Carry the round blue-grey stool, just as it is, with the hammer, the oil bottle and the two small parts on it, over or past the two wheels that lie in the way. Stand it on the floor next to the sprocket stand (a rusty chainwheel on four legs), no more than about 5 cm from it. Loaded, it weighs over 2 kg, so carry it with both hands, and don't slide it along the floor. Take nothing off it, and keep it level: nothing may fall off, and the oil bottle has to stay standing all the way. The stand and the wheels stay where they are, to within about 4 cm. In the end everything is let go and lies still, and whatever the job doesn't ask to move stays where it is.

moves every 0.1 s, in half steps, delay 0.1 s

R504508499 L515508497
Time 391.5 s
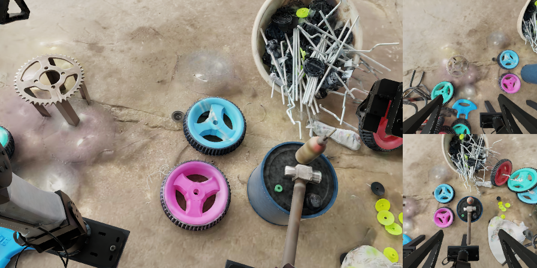C565 R583588298513588547597499474095 L430589341513587547596500473094

R506516498 L530516495
R512528497498500501489 L553526490498500501489
R516534495498500501489 L570522486501498502489
R514526496501498502493 L559514488504496502493
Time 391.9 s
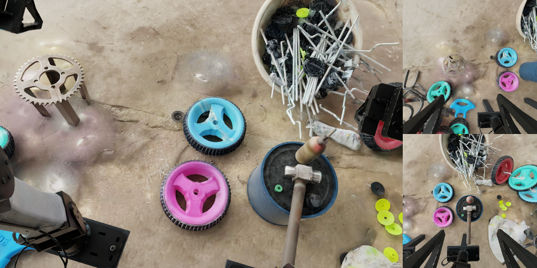C565 R585593298513589544596500473084 L437595340515589543595498470084

R512526497499496503489 L557516489503494501489
R512526500501496504490 L557522492501494502489
R512532500497496507495 L566530491497494502494
R506524501499496506500 L546518494498494501500
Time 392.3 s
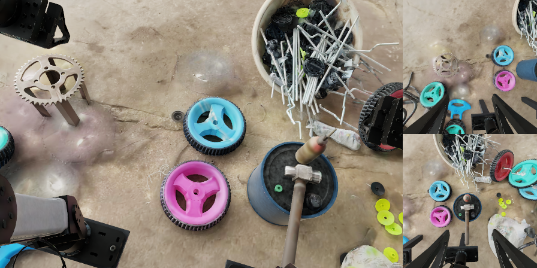C565 R588598297512590541596500471074 L449600337516590541595498468074

R506526501495494508490 L542516494498492501490
R508532502492496510490 L548520493497492502490
R512544500489496512494 L565530486494494502494
R506536498492496510500 L548518490496494501500
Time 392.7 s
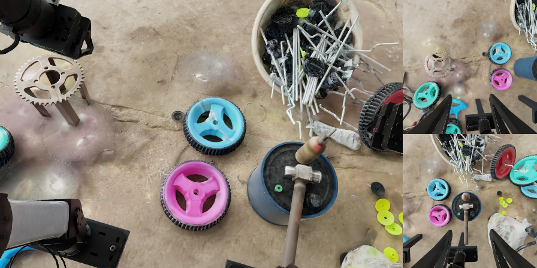C565 R590602297510592538596501471065 L459605336516592536594497466065

R504536499492496513490 L541520490496492501489
R506534498492496513490 L547522491496492501490
R509544499487498516494 L565534486491496501494
R503536498490496514500 L548522490493494500500
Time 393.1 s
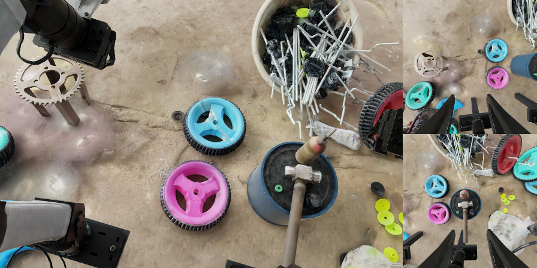C565 R592608296507594533595503470055 L469609333516593532594496465055

R502538496488496515490 L545524492491492501490
R503538493487496516490 L549532494488492500490
R507546493483498518494 L564544489484496501494
R500536493487498516500 L547536491487496502500
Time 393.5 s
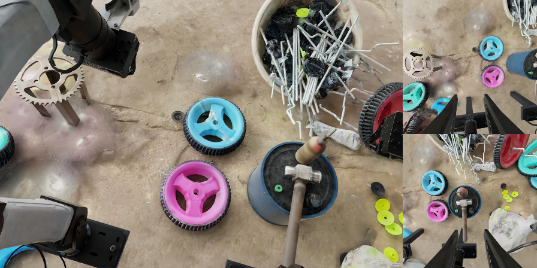C565 R595613296503596527595506469045 L479613332517595527593494464045

R498534489487498516490 L547534491487494502489
R497536488485498517490 L553534490487496502489
R501546487480498520494 L565542486485498503494
R497538488483498518500 L548532490487496502500
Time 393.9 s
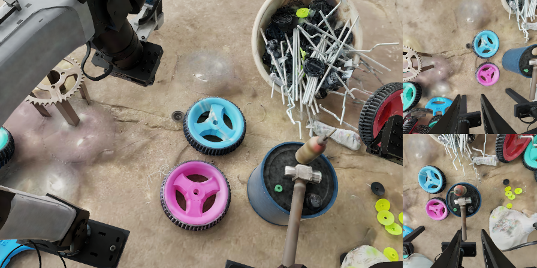C565 R597619296498598521594508468035 L488619329517597519592491463035

R498534487485498517495 L547532491488494500495
R500530486485500517495 L553534490487496502495
R502540484481500519500 L568540487484498501500
R498532487485498517500 L553530490488498500500
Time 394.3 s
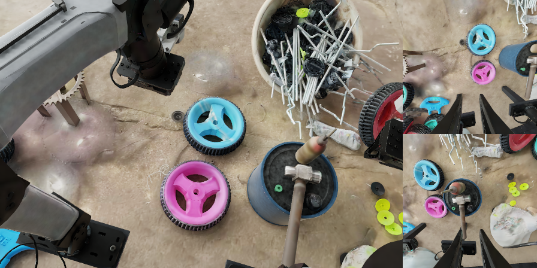C565 R599625296493599514594511466031 L497625327515598511592490462031

R498528487487498516500 L553524494490496499500
R500526486485498514500 L562520493491496497500
R503536486483500518500 L577528490489498498500
R501528487484500515500 L560524490489500498500
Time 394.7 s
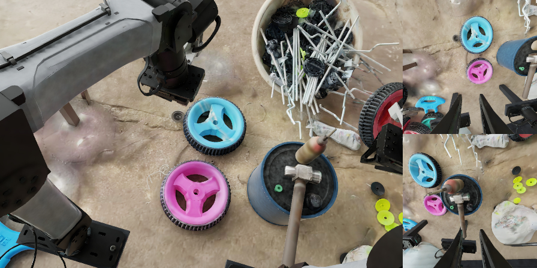C565 R601631296488599508593514465031 L506631326514599506592489462031

R502526484485500514500 L557524489489498498500
R502526484485498514500 L562522489491498497500
R506532484484498515500 L578528488489498498500
R502526484484498513500 L561524487489498498500
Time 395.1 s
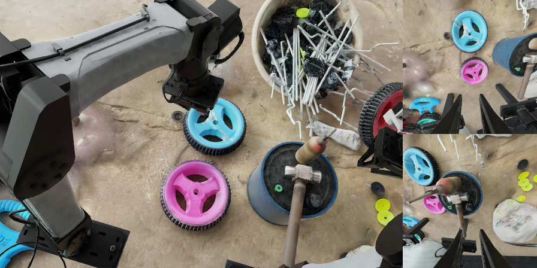C565 R602636295483599503592517464031 L516636324514599501591487461031

R501526483486498511500 L559526488491496497500
R502526484488498510500 L561526487491496497500
R505536485486500511500 L577532486492498498500
R503530486488500510500 L562524486492498498500
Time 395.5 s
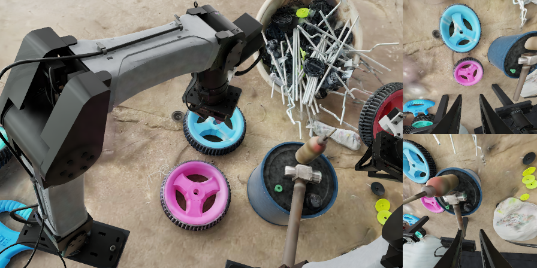C565 R604641294480598498591518462031 L525642322514599497591485461031

R504532488491498508500 L558528483493498500500
R506532487493498507500 L560528485494496499500
R505542485492498510500 L571534485494496499500
R500538481490498511500 L555528486494496499500
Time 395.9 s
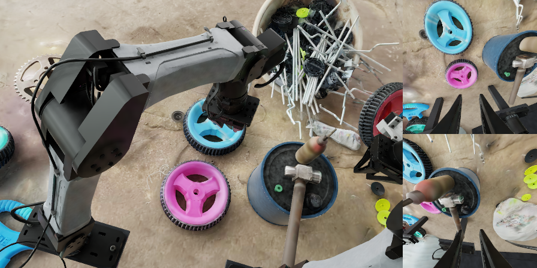C565 R606646295479598496591518461031 L537648319514599494590484460031

R497542481492498510500 L556530483496496501500
R496542483494498509500 L561530484497494499500
R498546482494498509500 L571536485
R496538483493498507500 L554532484
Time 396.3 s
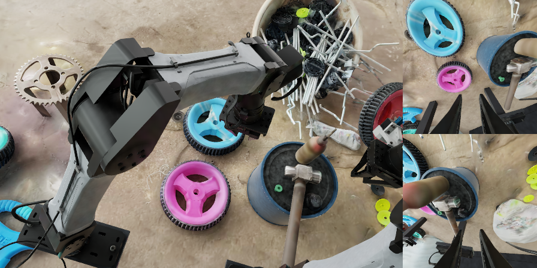C565 R607651294478597496590518461031 L545652317515599493590483460031

R495536484493498507500 L545532485
R493532485494496506500 L538524489
R493532485494496509500 L541524493
R492532484494498509500 L535524492
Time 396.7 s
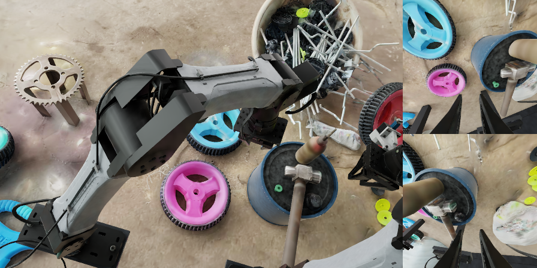C565 R608656294479598496591518462031 L552657315516599493590483461031

R492526484494498509500 L530522488
R489520483494498509500 L519514492
R487516484494498509500 L514512496
R486518483492498510500 L512512497
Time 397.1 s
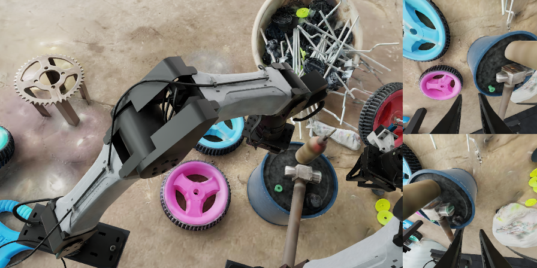C565 R609658295479598496591518462031 L556660313516598493591482461031

R485518481492498510500 L516514495
R485520481492498510500 L516516492
R484520479492498510500 L516516492
R485518481492498510500 L513514494
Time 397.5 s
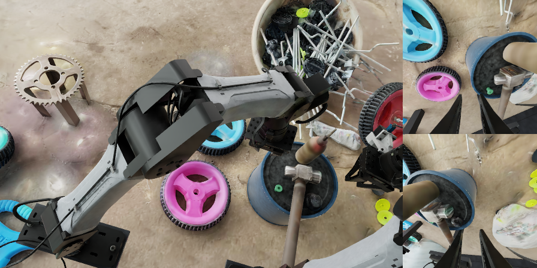C565 R609660294479598496591518462031 L558661312516598493591482461031

R485514481492498510500 L508510497
R485510481492498510500 L502506499
R485508481492498510500 L499504498
R484508479492498510500 L501504497
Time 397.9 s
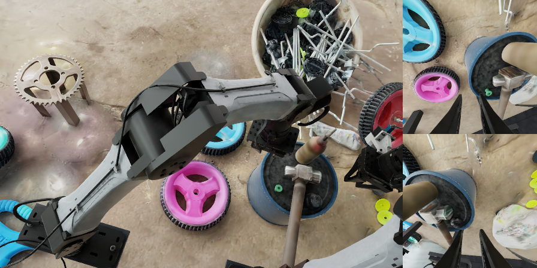C565 R609660295479598496591518462031 L559662312516598493591482462031

R484508479492498510500 L499506498
R485508481492498510500 L496506498
R486504485494498509500 L496504498
R489500490496500505500 L496500498
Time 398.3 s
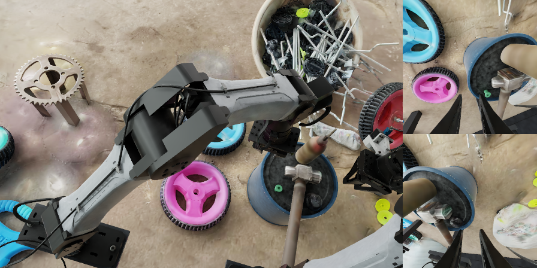C565 R608662293476597493590520462031 L560662312516598493591482462031

R494498494 L497500499
R496498498
hold
hold
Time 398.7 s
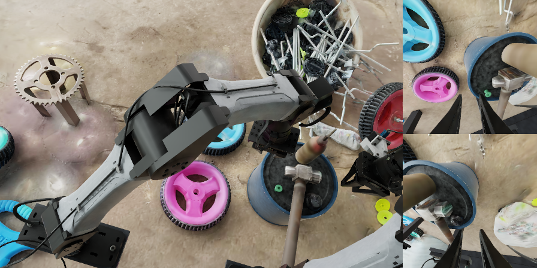C565 R607662292475597492590520462031 L560662312516599493591483462031

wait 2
R501496502
R501496502
R501496502
hold
R501496502
R500506500 L502508499
R496514498 L505514497
R496526498 L505528497
R501536502 L507538496
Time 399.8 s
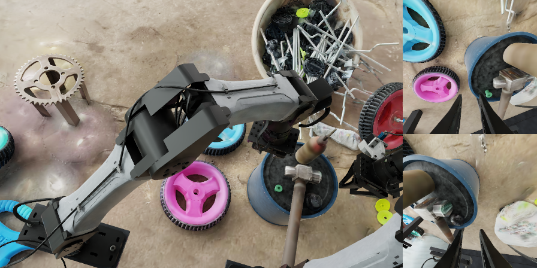C565 R605664290474596491590521461031 L560664312515599492591484462031

R507540507 L505542497
R509544511 L501548497
R512546511 L498546497
R508548509 L498542497
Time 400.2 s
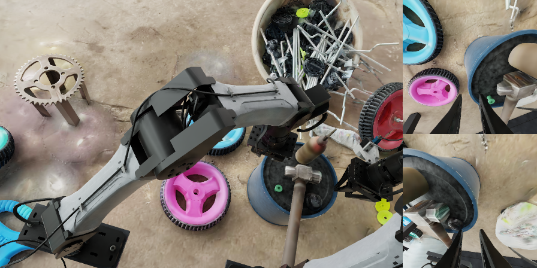C565 R605669290475597492590520462031 L560670311514599492591484462031

R507546507 L501536497
R506542506 L501530497
R507538507 L501530497
R506536506 L498530497
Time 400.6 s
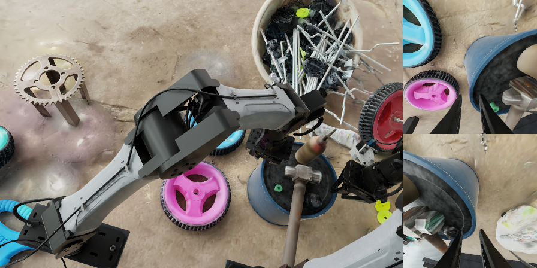C565 R605672290475597493590520462031 L561673311515599493591483462031

R505534504 L495530496
R505534504 L493530497
R510532501 L487526499
R514530500 L486524500
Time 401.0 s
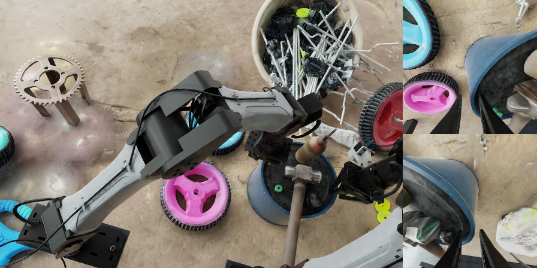C565 R606675291476597493590520462031 L560676311515599493591483462031

R517526496 L482520502
R518522498 L484518501
R517518501500496500491 L484518501498502501490
R516518502500496500491 L483518499498500501490
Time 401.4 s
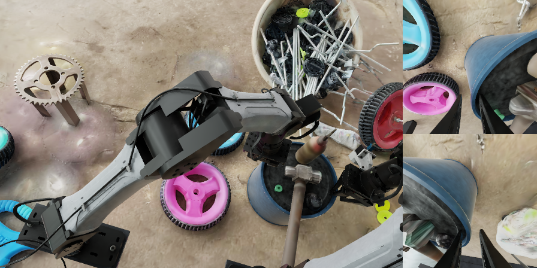C565 R607676290474596494589521460027 L561676311516598492591482462027

R514518503499496498486 L479518501499500503486
R514518503499496498491 L475518502501500504491
R516518502498496497495 L473518503500500507495
R517518501498496494500 L472518504501500509500
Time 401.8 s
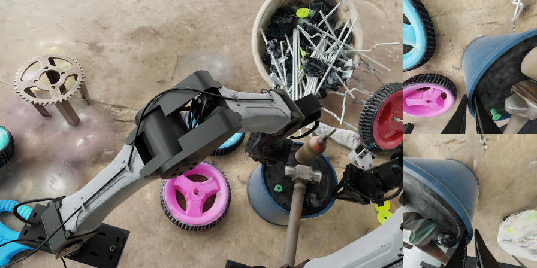C565 R606676290472596494589524461014 L562676311519598492590479462015

R517518501498498494500 L474518505501500509500
R517518501500498493500 L474518505501500509500
R514516500498498494495 L474518505501500509494
R513516498498498494495 L474518505501500509494
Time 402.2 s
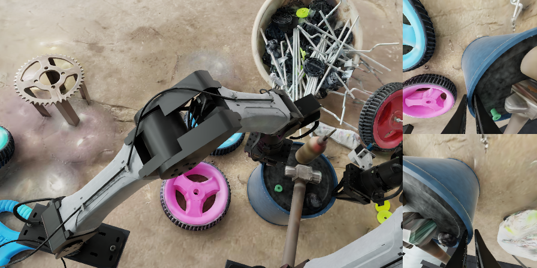C565 R606676290471595494589525461012 L561676311519598492590479462011

R516516499498498494500 L476518504501500509500
R518518498497498492500 L478518503501500509500
R518518498497498492500 L478518503501500509500
R518518498499498491500 L479518501501500509500
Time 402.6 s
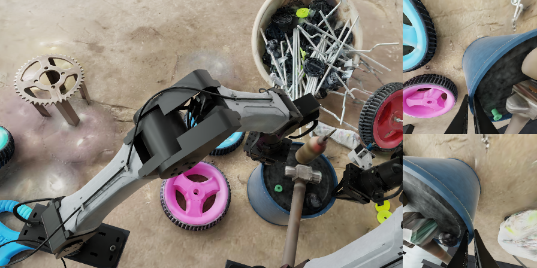C565 R606676290471595494589525461011 L561676311519598492590479462010

R513518498499498491489 L481518500501500509490
R510518501499498491489 L484518498501500509490
R507516503499498491490 L489516498501500509491
R501514504499498491490 L494514494501498509491
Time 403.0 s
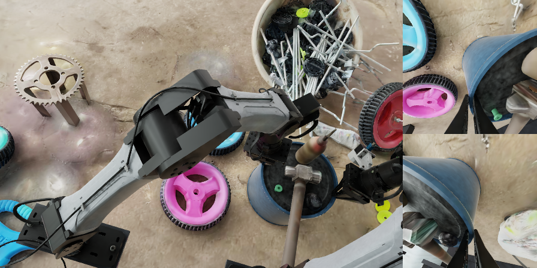C565 R606676290471595494589525461011 L561676311519598492590479461010

R499514506499498491490 L497514495501498509491
R496512505499498491490 L502512492501498509491
R493510507499498491490 L505510492500498507491
R493510507497498492490 L505510492500498507491
R494510506498498494490 L504510495499498506491
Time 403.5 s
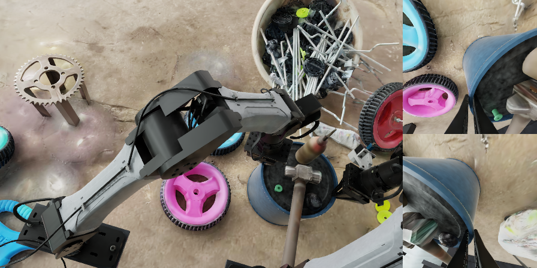C565 R606676290471596493588524460011 L561676311517598493590481461010

R494510506498498494490 L504510495
R494510506498498494490 L504510495
R494510506500498493490 L504510495
R494510506499498496490 L504510495
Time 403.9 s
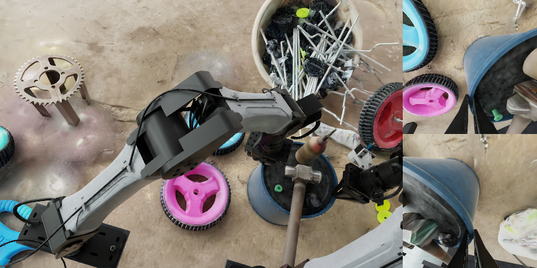C565 R606676290472596493588523460011 L561676311516598493590482460009

R494510506499498496490 L504510495
R494510506499498496490 L504510495
R494510506499498496490 L502510496
R493510507499496496490 L502510496
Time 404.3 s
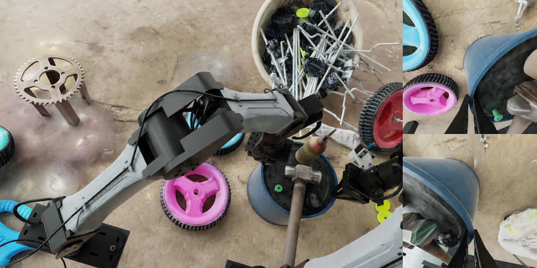C565 R606676290472596493588523460011 L561676311515599493590483460009

R493510507499496496490 L504510495
R494510506499498496490 L504510495
R494510506499498496490 L504510495
R497500507 L504500502
R502490506500500500490 L504490509500500500491
R503484512 L504484514
R506478520 L507476515
R507468526 L509468521
R511460531 L511460524
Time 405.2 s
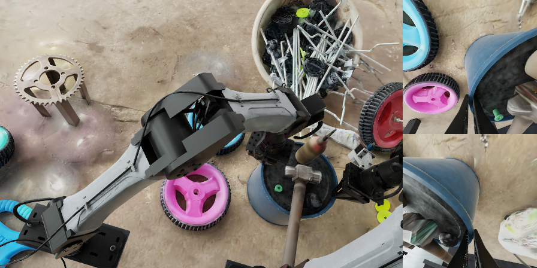C565 R606676290471595492588524459011 L561676311512599492590485459009

R511452536 L512450530503498493491
R510444537505500497490 L512442537505498492491
R507446533507500496490 L511444536505498492491
R505446530507502496490 L510444534506500491491
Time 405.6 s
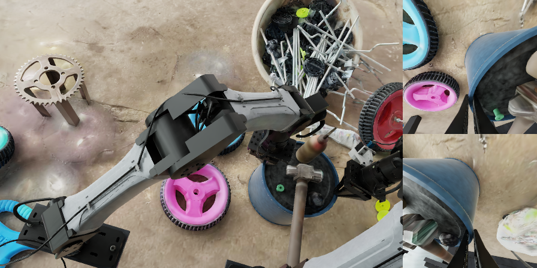C565 R607675292471595490589522459011 L562676312511599490591486460009

R502448525508500497490 L506446532506500491491
R501448523508500497491 L505446530508500490491
R501448523508500497491 L505446530508500490491
R501448523508500497491 L505446530508500490492
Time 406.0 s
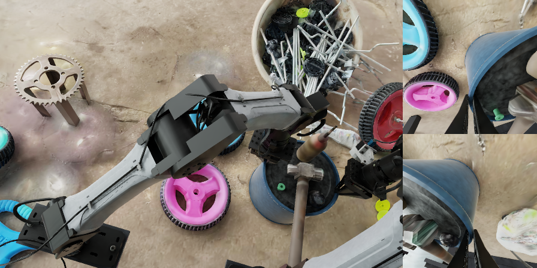C565 R608675293473596490589521460010 L562676313512599490591485461009

R499450520506500498491 L506446527506502491492
R497456509 L505448518506502494491
R492462498 L503454508504504495492
R492468491 L502460499
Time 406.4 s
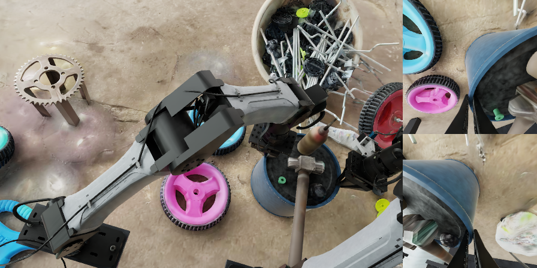C565 R608672297474596492589521460010 L563673316513599492591485461009

R491476489 L502468496
R493484490 L502476496
R495494492 L503488498
R497504495 L506496498
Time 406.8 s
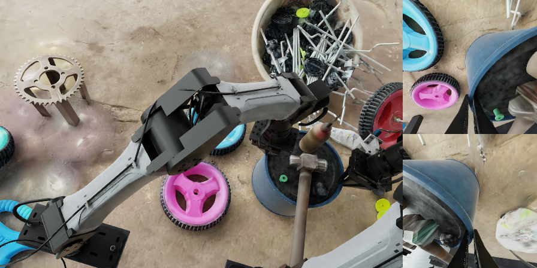C565 R607668296474596493589521460010 L562669316513599492591485461009

R499506496 L507498500
R499506496 L508498502
R499506496 L508500502
R499506498 L508500502
R499506498 L508500502
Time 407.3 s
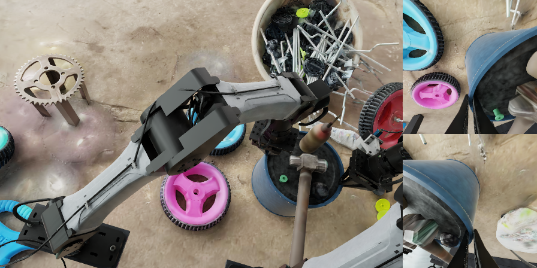C565 R607668296473596493589522460010 L562669315513599492590485460009

R499506498 L507500503
R499506498 L507500503
R499506498 L507500503
R499506498 L506500501
R499506498 L506500501
R499506498
R499506498
R499506498
R497492499 L500486500
R494478499 L498472501
R482456505 L485450507
R469434508498500501491 L477428515
R449422524500502500491 L459418532501504497492
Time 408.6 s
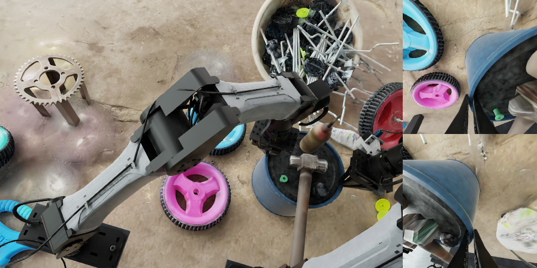C565 R606666296472596493588523459010 L561666315513599492590485460009

R436418537 L443416549
R441434538501506497491 L449432550
R437452543 L445450555501504497492
R437464543499506498491 L443464556
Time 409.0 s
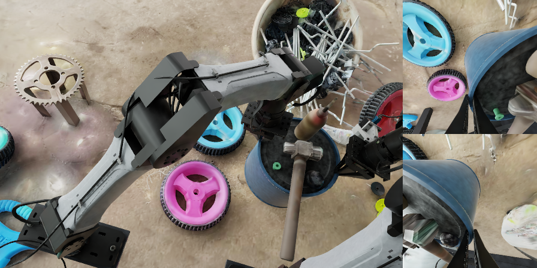C565 R598658302471596495588524459010 L553658322512599492590485459009

R434468545496506498491 L444470558498506497492
R428468547498508497491 L434470560499506496492
R419468548499508496491 L429470560502506496492
R428472540501508497491 L436472551502506496492
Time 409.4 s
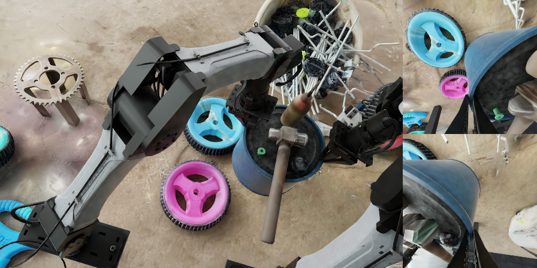C565 R586656310471595494587524456010 L541656331512599490589485457009

R424476530501508497491 L436474544504508495492
R421478525501510494491 L431478537503508493492
R420482521501510494491 L432482535505508492492
R412484519502512496491 L428482540506510494492
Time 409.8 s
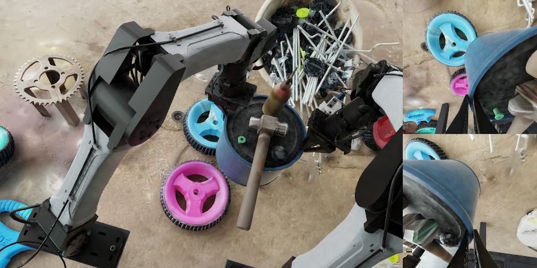C565 R575654314471596493586523455010 L531655336512599489588484456009

R410490520502512496491 L425484539506510494492
R410492520502512496491 L425488539504512495492
R410494523504512495491 L422488538506510494492
R410494523505512497491 L424488540506510494492
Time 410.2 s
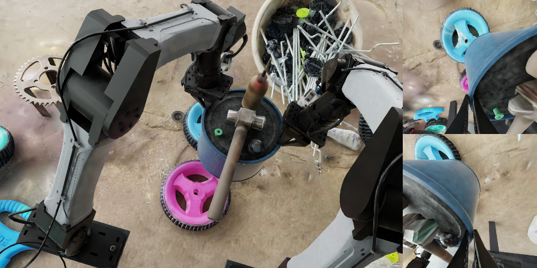C565 R559654317471595493585522452010 L516655340512599488587484453009

R410494523505512497491 L424486537506510494492
R409492521505514497491 L425486539506512494492
R407494522505512497491 L425486539506510494492
R407494522505512497491 L425484539507510496492
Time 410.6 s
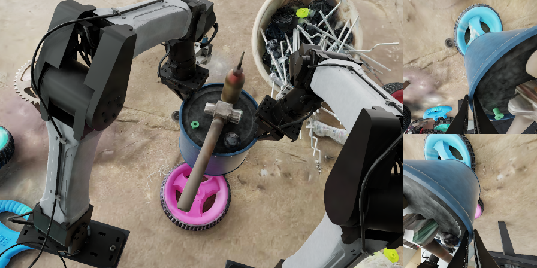C565 R545653320472596495583522449010 L503655345512598487585483450009

R405492523503512498491 L424484540507510496492
R404492524503512498491 L422482538507510496492
R405492526504510499491 L421484540507508496492
R403498530504510499491 L418486539507508496492
